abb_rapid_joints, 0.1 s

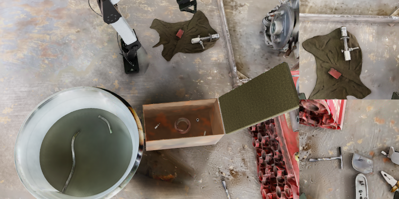R joints -12 73 91 -79 -10 -12, 274 -428 302, 52 6 -85, 6 -100 -4, 92. L joints 11 72 92 -78 8 12, 275 430 304, 52 -4 -85, -5 -100 1, 92. Camera -13 -329 1199, 6 38 -92, 99 -15 0
T_ROB_R: MoveAbsJ [-11.9,72.8,91.4,-78.6,-9.8,-12.1], vmax, fine, tool0;
T_ROB_R: g_MoveTo 92.2;
T_ROB_L: MoveAbsJ [11.4,72.5,91.7,-78.4,8.4,11.9], vmax, fine, tool0;
T_ROB_L: g_MoveTo 92.2;

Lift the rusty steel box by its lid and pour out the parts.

T_ROB_R: MoveAbsJ [-7.8,66.7,82.6,-71.0,-18.1,-13.9], vmax, fine, tool0;
T_ROB_R: g_MoveTo 85.7;
T_ROB_L: MoveAbsJ [7.5,66.9,83.2,-71.0,17.6,14.3], vmax, fine, tool0;
T_ROB_L: g_MoveTo 85.9;
